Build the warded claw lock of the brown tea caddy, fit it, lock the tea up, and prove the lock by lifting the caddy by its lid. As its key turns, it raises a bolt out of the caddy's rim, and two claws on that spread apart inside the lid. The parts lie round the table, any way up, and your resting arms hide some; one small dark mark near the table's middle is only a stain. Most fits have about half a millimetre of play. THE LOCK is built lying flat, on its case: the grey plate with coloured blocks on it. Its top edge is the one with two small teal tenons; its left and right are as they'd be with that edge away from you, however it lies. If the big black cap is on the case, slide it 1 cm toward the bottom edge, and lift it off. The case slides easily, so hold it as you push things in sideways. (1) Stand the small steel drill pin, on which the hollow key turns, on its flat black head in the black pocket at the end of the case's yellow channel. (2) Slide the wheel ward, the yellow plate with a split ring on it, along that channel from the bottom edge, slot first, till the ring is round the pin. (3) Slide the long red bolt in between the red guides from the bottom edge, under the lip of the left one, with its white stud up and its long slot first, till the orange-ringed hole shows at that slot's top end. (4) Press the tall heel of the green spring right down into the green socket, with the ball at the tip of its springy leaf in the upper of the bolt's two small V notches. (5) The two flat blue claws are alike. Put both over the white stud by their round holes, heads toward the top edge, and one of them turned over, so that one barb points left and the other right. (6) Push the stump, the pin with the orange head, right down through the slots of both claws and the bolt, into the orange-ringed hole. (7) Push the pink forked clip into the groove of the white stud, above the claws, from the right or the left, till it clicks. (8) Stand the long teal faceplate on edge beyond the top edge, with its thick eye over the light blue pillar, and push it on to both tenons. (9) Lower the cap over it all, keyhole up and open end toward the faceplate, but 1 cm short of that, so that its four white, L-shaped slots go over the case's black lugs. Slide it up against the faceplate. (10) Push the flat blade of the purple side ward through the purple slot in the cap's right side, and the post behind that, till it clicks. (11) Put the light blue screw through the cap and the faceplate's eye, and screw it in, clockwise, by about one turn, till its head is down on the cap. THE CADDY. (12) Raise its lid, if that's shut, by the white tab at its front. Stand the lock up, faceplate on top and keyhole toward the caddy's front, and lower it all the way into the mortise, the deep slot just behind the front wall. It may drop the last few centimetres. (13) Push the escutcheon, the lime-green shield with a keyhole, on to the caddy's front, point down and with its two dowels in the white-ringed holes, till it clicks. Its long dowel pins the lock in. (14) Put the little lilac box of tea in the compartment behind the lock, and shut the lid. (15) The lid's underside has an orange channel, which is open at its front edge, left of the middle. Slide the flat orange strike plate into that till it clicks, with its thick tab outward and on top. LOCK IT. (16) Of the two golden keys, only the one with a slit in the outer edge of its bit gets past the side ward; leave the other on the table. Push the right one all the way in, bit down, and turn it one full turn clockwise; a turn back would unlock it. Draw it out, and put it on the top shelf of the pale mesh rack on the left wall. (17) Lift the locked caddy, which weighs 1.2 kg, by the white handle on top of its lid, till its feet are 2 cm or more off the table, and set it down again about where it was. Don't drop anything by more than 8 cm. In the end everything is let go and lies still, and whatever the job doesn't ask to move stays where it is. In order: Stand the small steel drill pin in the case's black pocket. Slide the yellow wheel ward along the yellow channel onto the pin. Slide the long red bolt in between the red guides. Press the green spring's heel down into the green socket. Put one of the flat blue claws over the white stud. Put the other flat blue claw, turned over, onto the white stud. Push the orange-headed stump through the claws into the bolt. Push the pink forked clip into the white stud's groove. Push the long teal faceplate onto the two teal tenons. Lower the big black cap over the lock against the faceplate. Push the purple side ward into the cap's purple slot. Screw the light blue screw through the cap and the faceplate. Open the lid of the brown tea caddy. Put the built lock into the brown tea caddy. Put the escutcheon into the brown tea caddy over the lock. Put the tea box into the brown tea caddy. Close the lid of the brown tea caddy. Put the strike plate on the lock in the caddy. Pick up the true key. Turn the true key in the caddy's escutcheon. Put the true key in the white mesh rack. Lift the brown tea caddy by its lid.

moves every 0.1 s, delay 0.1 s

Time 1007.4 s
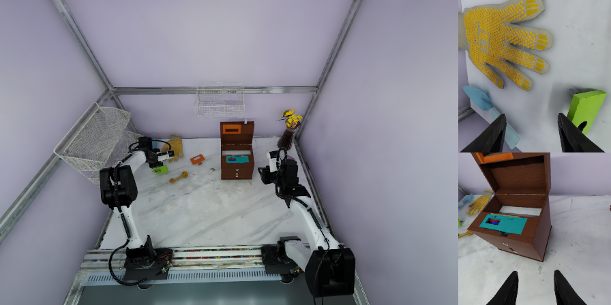C552 R545676364463553576593519531039 L396713403498587549530547417057

L505484487501498503500
L504483485502497504500
L504484483502497504500
L504485484502497504500
L503490487503497504500
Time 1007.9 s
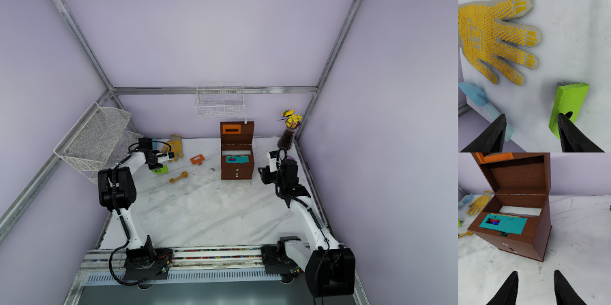C552 R545676364463553576593519531039 L397712399496588546530545416057

L502494491503497504500
L502497496504497503500
L501497501505497502500
L501495502506498502500
L501495503506498502500
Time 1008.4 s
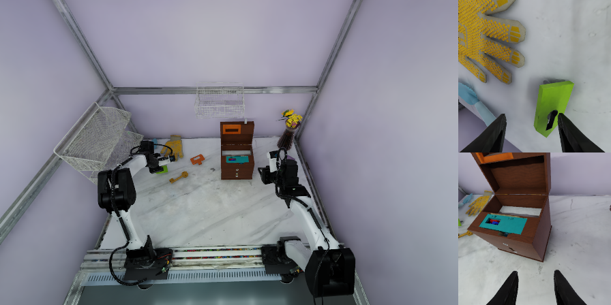C552 R545676364463553576593519531039 L397715395493589545530545416057

L501497503505498502500
L501498503505498501500
L502498503504499501500
L502500501503499501500
L502499501503499501500
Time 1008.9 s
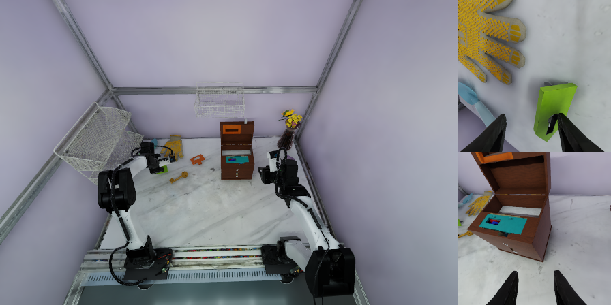C552 R545676364463553576593519531039 L397716395492588547530547417057

L503499500503499501500
L503499500
L503498500
L502497501
L502497500
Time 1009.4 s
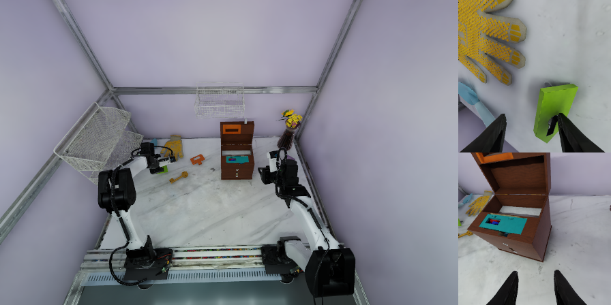C552 R545676364463553576593519531039 L397717396492588547530547417057

L502497500
L501495501
L500493502
L499493502
L499494501
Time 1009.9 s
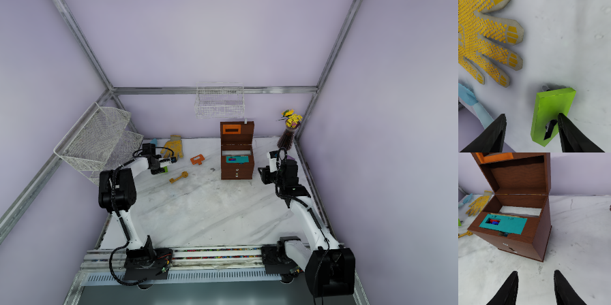C552 R545676364463553576593519531039 L398718395491587548530548418057

L500494500
L500497500
hold
hold
hold
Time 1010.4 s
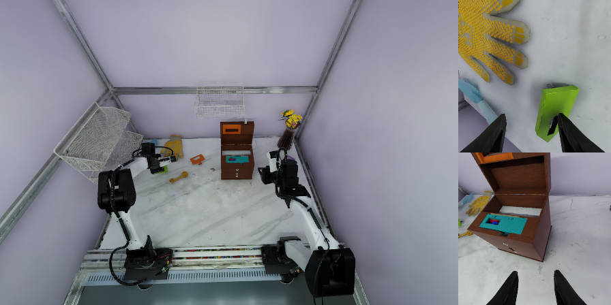C552 R545676364463553576593519531039 L398716396491587549530549418057

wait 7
L500501500
L500501501
L499501502
L499501504
L498501506
L498501508
L497501509
L496503509
L496506507
L497508506
L496507505
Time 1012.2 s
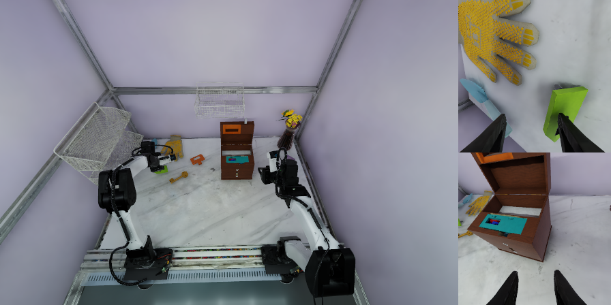C552 R545676364463553576593519531039 L397714398491586550530551419057

L496506506
L495506506
L494506506
L493507505
L493507506
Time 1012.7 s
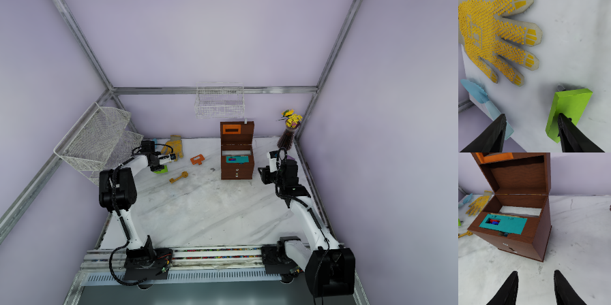C552 R545676364463553576593519531039 L397714399491586550530551419057

L495507505
L496506504
L497506503
L497506503
L497506503
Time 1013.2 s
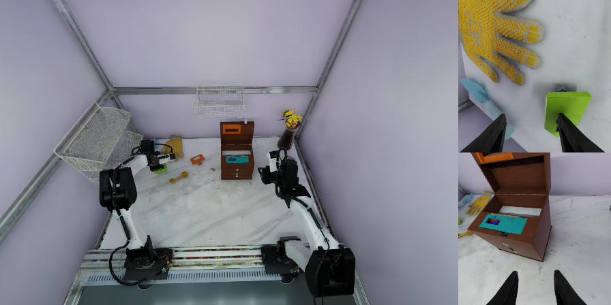C552 R545676364463553576593519531039 L396715400491586550530550419057

L498506502
L499504500
L500503500
L500503499
L500503499
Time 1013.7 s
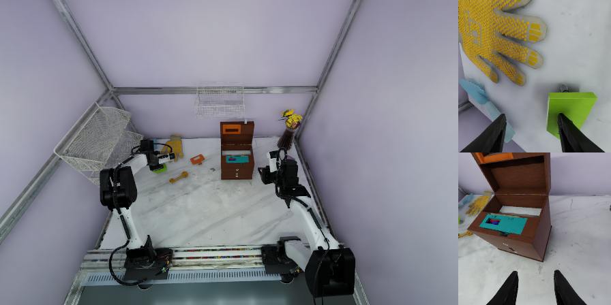C552 R545676364463553576593519531039 L395715401491586550530550419057

L501503499
L501503499
L500503498
L501503499
L500503499
L500503498
L500503499
L500503498
L500503499
L500503498
L500503499
L501502499
L500502499
L501502499
L501502499
L500500498
L500497498
L500494498
L500490498
L501485497
L502481496501500499500
L505479497504501498500
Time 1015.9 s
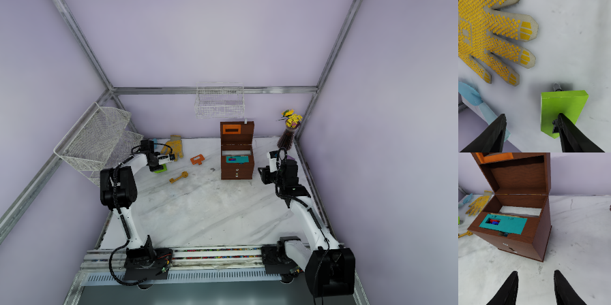C552 R545676364463553576593519531039 L396717399492589546530546416057

L509480497506501496500
L512481496507502495500
L514478496509502495500
L514472501511501495500
L514467505513501495500
